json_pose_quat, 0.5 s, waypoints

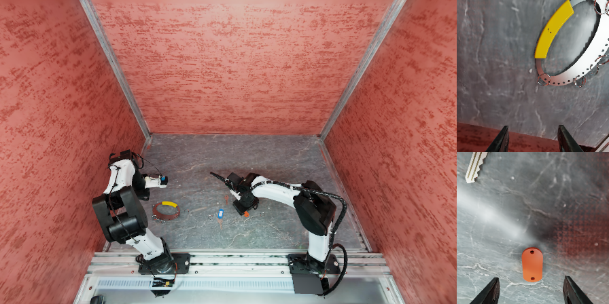R 223 -32 38, 0 0 -100, 60 -80 0, 56. L 262 427 106, -2 0 -100, -96 -29 2, 45. Camera -122 55 895, 63 -1 -78, 0 -100 1
{"right": {"position": [0.223, -0.032, 0.038], "rotation": [0.001, 0.949, 0.314, -0.002], "gripper": 0.056}, "left": {"position": [0.262, 0.427, 0.106], "rotation": [0.008, 0.804, -0.595, -0.007], "gripper": 0.045}}

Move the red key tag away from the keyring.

{"left": {"position": [0.262, 0.427, 0.111], "rotation": [0.004, 0.803, -0.596, -0.005]}}
